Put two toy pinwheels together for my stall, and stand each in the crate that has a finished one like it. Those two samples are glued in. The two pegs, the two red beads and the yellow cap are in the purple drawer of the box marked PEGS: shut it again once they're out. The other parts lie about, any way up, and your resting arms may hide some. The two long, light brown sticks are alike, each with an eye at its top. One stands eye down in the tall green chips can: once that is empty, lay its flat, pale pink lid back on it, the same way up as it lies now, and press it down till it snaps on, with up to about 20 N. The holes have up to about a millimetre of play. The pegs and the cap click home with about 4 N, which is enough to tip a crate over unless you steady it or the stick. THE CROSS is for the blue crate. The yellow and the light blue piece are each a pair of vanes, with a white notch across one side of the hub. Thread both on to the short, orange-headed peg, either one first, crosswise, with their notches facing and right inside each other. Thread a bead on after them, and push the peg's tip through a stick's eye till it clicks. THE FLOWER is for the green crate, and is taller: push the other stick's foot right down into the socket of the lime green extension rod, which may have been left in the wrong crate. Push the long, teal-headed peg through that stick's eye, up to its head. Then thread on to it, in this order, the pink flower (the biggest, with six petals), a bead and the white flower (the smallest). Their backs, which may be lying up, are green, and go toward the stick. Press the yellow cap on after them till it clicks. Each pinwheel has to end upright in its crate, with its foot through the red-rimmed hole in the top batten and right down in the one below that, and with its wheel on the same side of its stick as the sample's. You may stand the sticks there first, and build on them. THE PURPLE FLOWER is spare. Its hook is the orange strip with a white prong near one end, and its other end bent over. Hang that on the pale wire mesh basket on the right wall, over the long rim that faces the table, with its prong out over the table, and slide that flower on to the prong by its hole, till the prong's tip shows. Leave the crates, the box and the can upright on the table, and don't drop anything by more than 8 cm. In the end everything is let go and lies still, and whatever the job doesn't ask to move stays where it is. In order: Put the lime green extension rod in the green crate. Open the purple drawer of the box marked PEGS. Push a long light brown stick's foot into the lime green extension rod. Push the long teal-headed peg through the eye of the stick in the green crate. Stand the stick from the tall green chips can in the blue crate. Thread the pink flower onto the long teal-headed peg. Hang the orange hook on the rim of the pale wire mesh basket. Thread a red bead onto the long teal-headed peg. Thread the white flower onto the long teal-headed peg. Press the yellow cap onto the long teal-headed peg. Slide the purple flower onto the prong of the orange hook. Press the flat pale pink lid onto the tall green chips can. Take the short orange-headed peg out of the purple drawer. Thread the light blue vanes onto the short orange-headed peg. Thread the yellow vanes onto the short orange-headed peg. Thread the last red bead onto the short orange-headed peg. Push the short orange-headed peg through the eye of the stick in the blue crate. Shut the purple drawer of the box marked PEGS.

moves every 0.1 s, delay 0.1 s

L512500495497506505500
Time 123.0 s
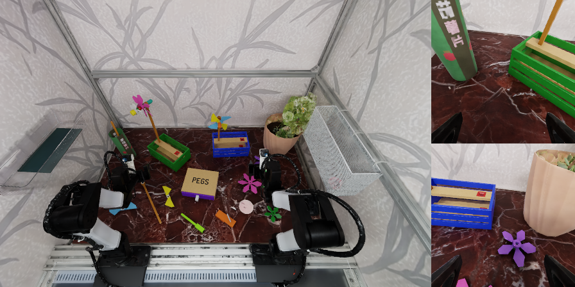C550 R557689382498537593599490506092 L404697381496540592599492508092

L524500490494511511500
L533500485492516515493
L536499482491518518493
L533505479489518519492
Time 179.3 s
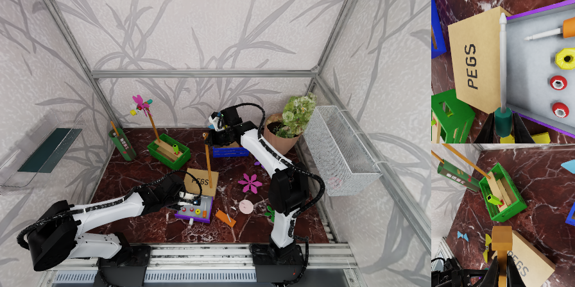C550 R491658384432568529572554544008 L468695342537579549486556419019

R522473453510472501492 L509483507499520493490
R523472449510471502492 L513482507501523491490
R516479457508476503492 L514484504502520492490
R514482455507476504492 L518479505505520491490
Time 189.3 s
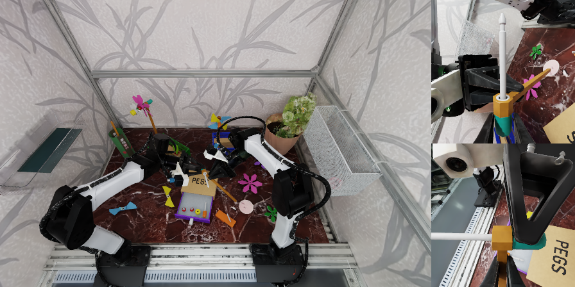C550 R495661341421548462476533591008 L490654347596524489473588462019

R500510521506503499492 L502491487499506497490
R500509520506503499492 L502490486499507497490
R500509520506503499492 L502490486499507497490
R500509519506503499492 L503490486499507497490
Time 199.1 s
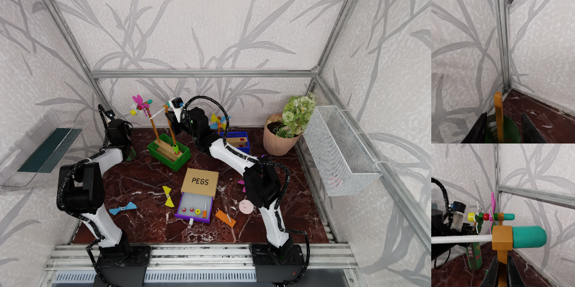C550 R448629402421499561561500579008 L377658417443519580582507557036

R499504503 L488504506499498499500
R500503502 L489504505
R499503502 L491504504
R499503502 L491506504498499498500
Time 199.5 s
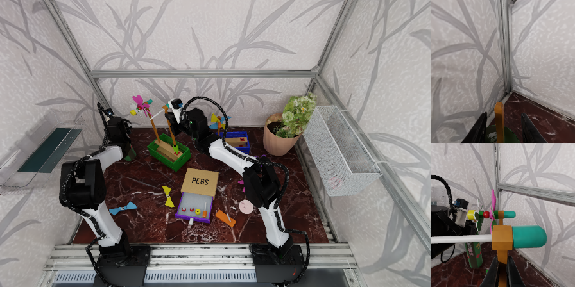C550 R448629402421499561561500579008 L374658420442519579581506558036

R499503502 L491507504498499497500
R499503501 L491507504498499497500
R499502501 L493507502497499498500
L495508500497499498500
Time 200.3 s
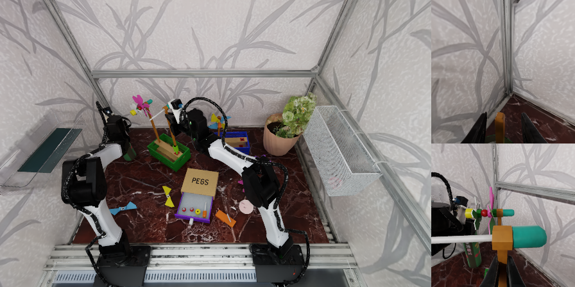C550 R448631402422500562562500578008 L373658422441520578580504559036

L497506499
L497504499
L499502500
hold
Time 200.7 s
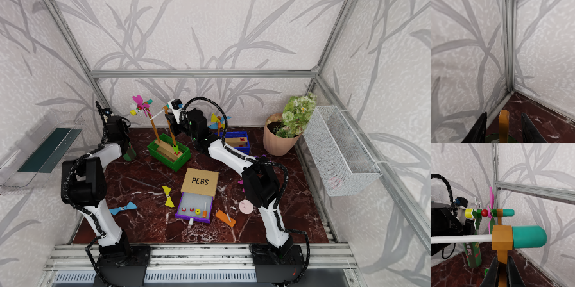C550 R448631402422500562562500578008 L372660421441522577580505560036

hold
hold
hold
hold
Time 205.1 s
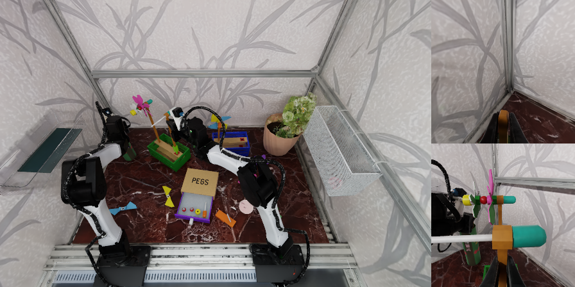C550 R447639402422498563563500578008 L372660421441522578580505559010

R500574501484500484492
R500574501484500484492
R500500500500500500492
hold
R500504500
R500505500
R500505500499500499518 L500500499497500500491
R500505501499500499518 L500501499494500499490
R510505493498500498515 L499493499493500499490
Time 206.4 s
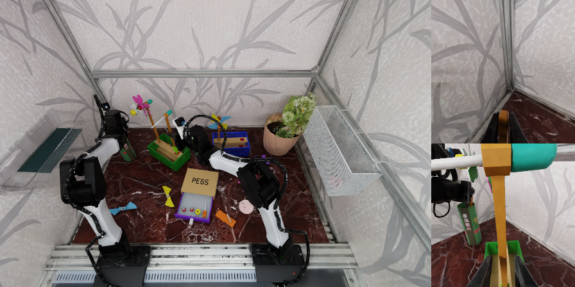C550 R452654397423513562563503578025 L372654423442527576581508559010

R517450488507501506500 L497462495
R510461496506501505500 L497460493
R508473498505501504500 L498457492
R508474499504501503500 L498455491498500500490
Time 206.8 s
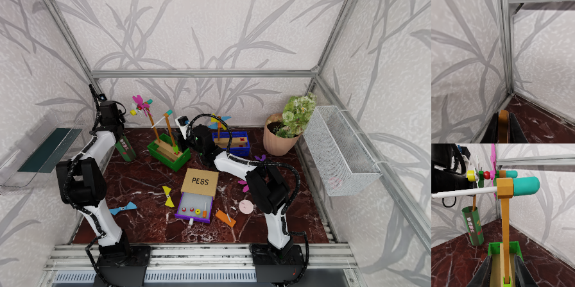C550 R454648394423510563563502578025 L371643424442529576581509558010

R508475499504501503500 L498455490
R507475499504501503500 L498456489
R506477499504501503500 L498460490497499500490
R504485499503500502500 L498465490495499500490
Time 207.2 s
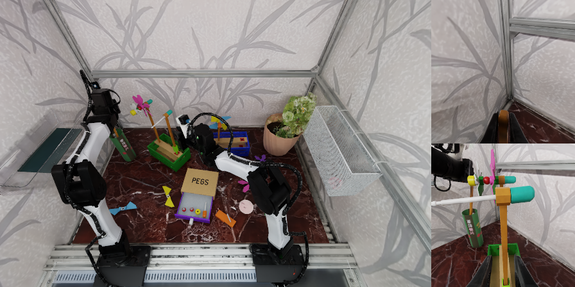C550 R456643394423507563563502577025 L372627423442527577581508558010

R501494500 L498469492495499500491
L498477494494499499491
L498484496494499499491
L497491497494499499491
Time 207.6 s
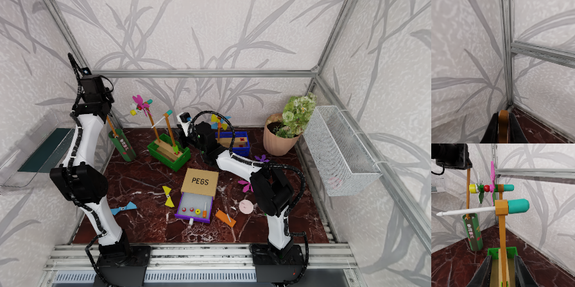C550 R456641394423506563564502577025 L372613423442526577581507559010

L497494497497499500490
L497495498499499500491
L497494499501499500490
L497490500502499501491
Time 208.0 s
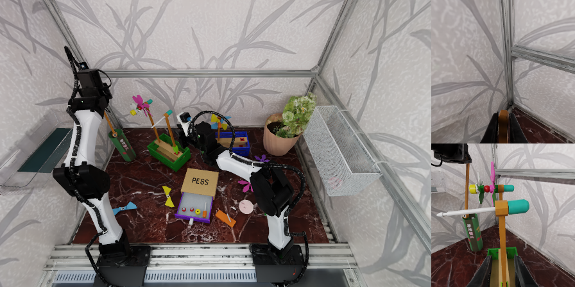C550 R456641394423505563564502577025 L372610423442527577581508559010

L497489500503499501491
R499502501 L497489500503499501491
R499502501 L497490500
R499502501 L497490500503499501491
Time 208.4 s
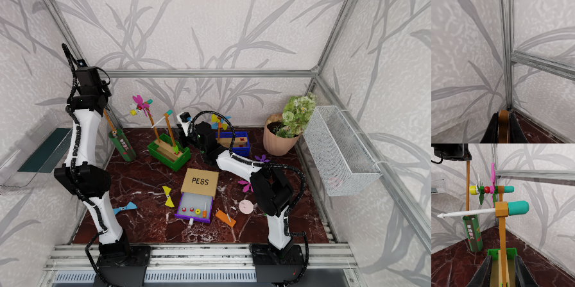C550 R456641394423505563564502577025 L371607423442524578581506559010

R499502501 L497493499
R500502501 L497497499
R499502501 L497497499
R499502501 L497497499
R500502501 L497498499
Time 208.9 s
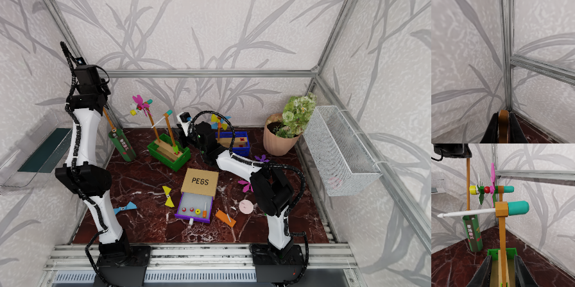C550 R456641394423505563564501577025 L371606423442523578581505559010

L497498499
L498498499
L498498499
L498498499
L498498499
L498499499
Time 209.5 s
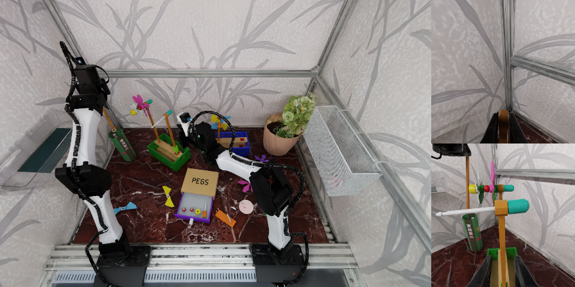C550 R456642394423505564564501577025 L371605423441523578580505559010

hold
hold
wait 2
R500493495495501507500 L507490494507503497491
R500487490490501513500 L513480487514505494491
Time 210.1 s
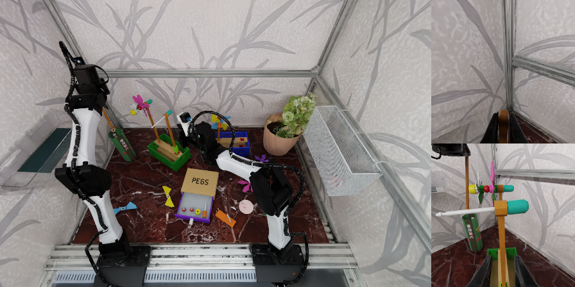C550 R456641394423505564564502577025 L371606424441522577580505560010

R501480487486501519500 L516469475520507490491
R505475486483502523500 L518447463528508488491
R506471484483501524505 L516434455532507487491
R508468483483501524505 L512435452532507487491
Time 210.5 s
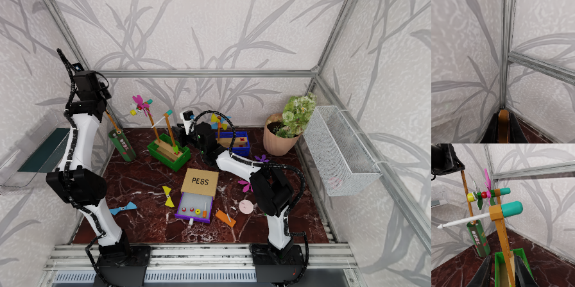C550 R456639394424502564564520575026 L373606418446520581582493557010

R509469485487501520500 L509450462525506489491
R510472487488501519500 L506464464520506489491
R510476488488501518500 L504474465517505488491
R509478489487500517500 L503479462515505487491
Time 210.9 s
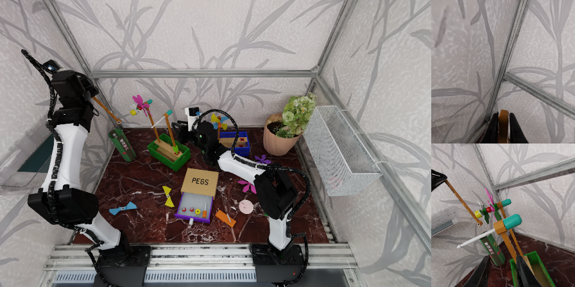C550 R458632392425496566558542569030 L373592404449506586581470551010

R511478489487500517500 L502475456516504487491
R512475490487500518500 L502471452516503487491
R513474491487500518500 L502472450516503486491
R516473492485501520505 L506473452516504483491
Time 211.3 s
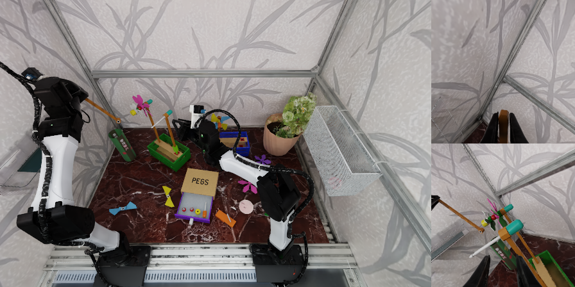C550 R459627391425493566551558563030 L371585391448500585576454546010

R518471493484500521505 L510477455515504481491
R516475493487500517500 L512487469510505484491
R519474495486500518500 L521487486509507482491
R521473498485501520500 L529485500508509480491
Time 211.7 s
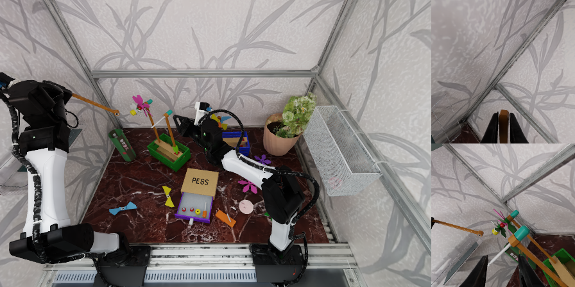C550 R462621390427489567540573555034 L372577379448495585568437537010

R521472498484500520500 L537484513507510481491
R521471498485500519500 L541486522506510483491
R520470497486500518500 L538494526503508485491
R519469496487500518505 L536503528501507485491
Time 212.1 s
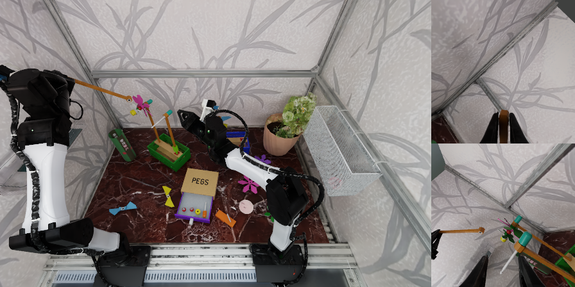C550 R467616392429487569527586544034 L383569385457494590560424524010

R519469496487499518505 L537507526500508486491
R519470496487499518500 L539507523501509486491
R515476496491500513500 L528504512501506490491
R514476495491499513500 L529505511502508490491
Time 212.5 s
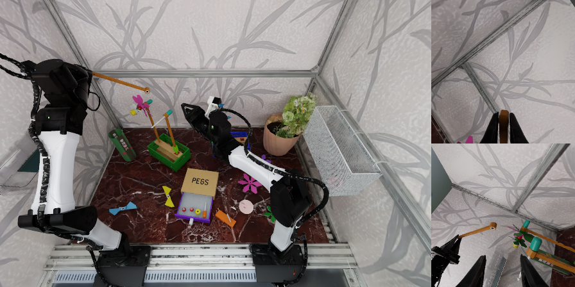C550 R471610393431484571513593534039 L394571395464498593552417519010

R514475496490499514500 L532508512502509489491
R516472497489499516500 L539509516502512487491
R513468501489499518500 L545514520502514486491
R509466505489498518500 L546517520502515485491
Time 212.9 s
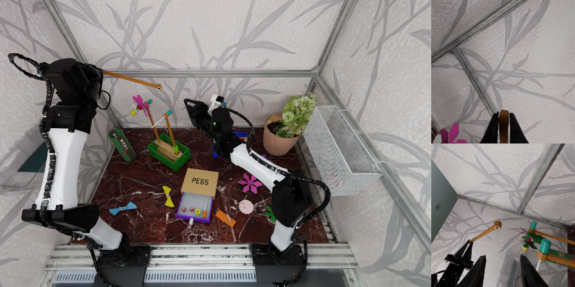C550 R473606394433482572501597525039 L403574399471500596545412514010

R506469507489499517500 L542515516502514486491
R503484507491499511500 L543516513502516485491
R500505507491499505500 L541515511502516485491
R498516506492500500500 L540516509502515486491
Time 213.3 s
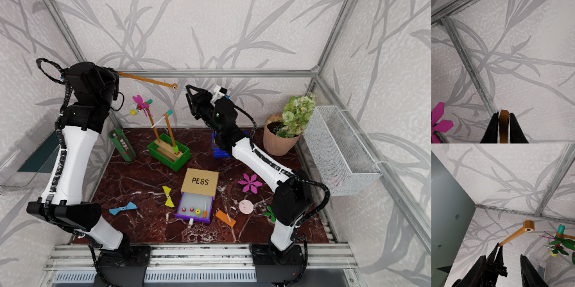C550 R475594395435474572486596522039 L414581404482504598534407510010

R499515505493500499500 L531507504502512489491
R499510502495500499500 L528502500503511491491
R500507501496500500500 L524499498503510491491
R500506501 L524502498502510492491
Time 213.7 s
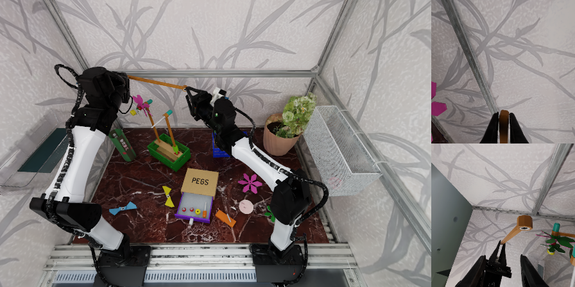C550 R475596396435477572486597518039 L420585406490505599527404508010

R500504501 L523502496502510493491
R501503500 L521499494503509494491
R501502500 L519497493503508494491
L518493491503508494491
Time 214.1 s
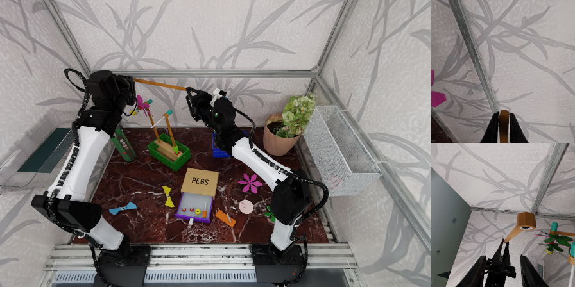C550 R475597396435478573486598516039 L424590408496508600522403509010

L518490490504507494491
L517491490504507495491
L515491489503506496491
L512489489503505497491
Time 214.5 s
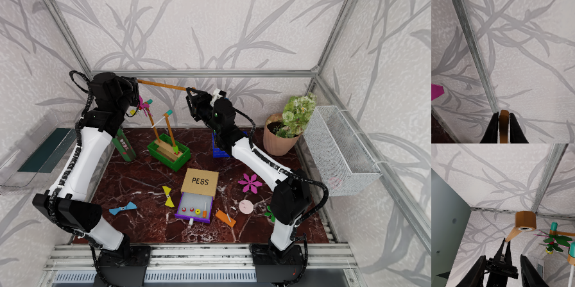C550 R475597396435479573486598516039 L426591409499508600519402508010

L510487488504505497491
L509487488504504498491
R500498499 L509487488504504498491
L509487488503504498491
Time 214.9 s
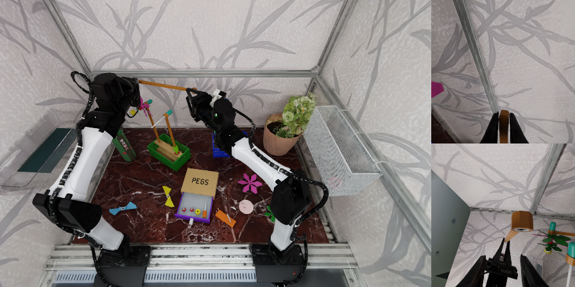C550 R475598396435479573486598516039 L427591408500507600518402507010

R500498499 L507488490503504498491
L504492493502503499491
L502497498
L501502501
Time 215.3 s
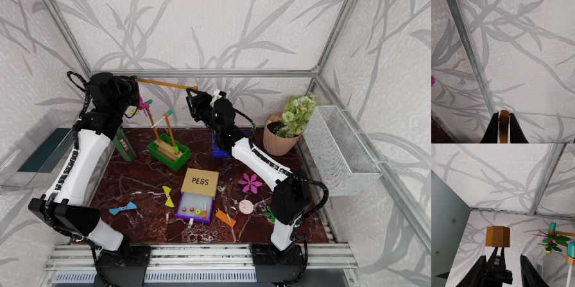C550 R475598396435479573486598516039 L429587405503504600517401503010

L501505503
L500504503
L500504503
L500504502
L500504502
L500504502
L500504502
L500504502
L500504502
L500504502
L500504502
L500504502
L500503502
L500503501
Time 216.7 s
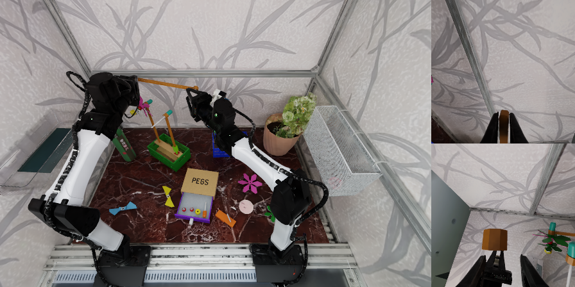C550 R475598396435479573486598516039 L429587405504504600517401503010

hold
hold
hold
hold
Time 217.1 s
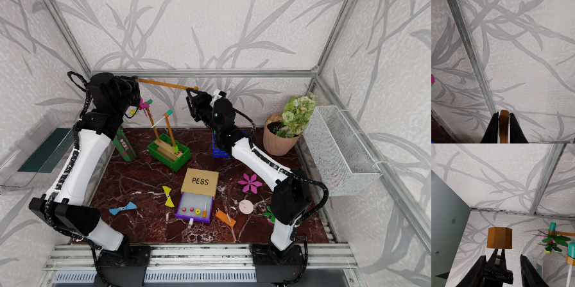C550 R475598396435479573486598516039 L429588406504505600517402504010

R497497503
R494495507502500501500
R491493510
R488495513
R488503513501500500500
R489508513498500499500
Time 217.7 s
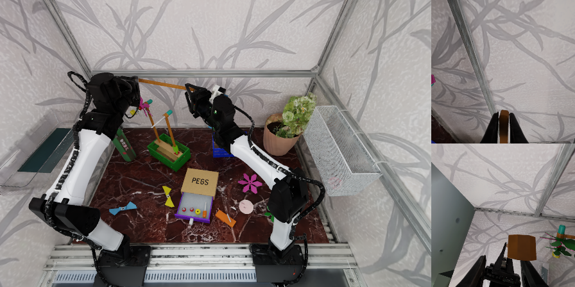C550 R474593398436475573484597519039 L429588406504505600517402504010

R489508513497500499500
R490505512496500499500
R489506511495499499500
R488509512493499499500
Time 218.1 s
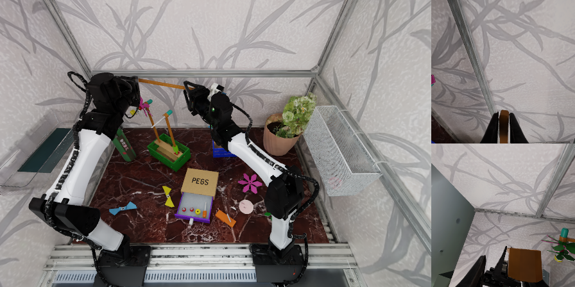C550 R472592400436475573484597519039 L429588406504505600517401504010

R488509512493499500500
R490511510494499500500
R491511507495499499500
R492512505496499499500
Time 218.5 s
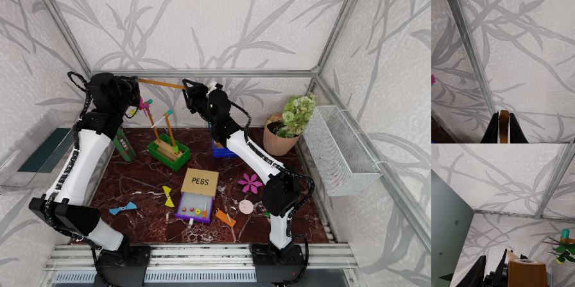C550 R471592402436477573484597516039 L429588406503505600517401504010

R492511505496499499500
R492511505496499499500
R492511505496499499500
R493511505496499499500
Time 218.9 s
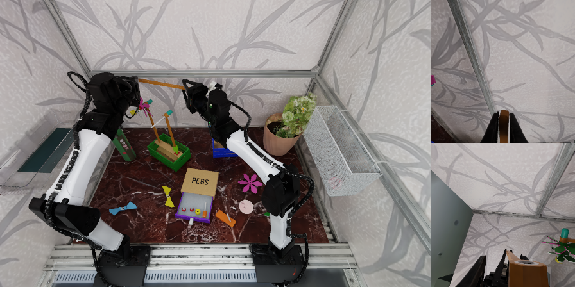C550 R471592402436478574484597515039 L429588406503505600517402504010

R495509504497499500500
R497505502
hold
R500498499
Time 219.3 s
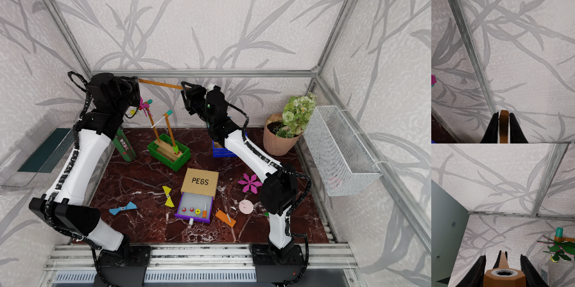C550 R469596403435481574484598512039 L429588406503505600517402504010

R500497499
R501497499
R501497499
R501498499
R501498499
R500498499
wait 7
R500499499501500500461
R500499499501500500461
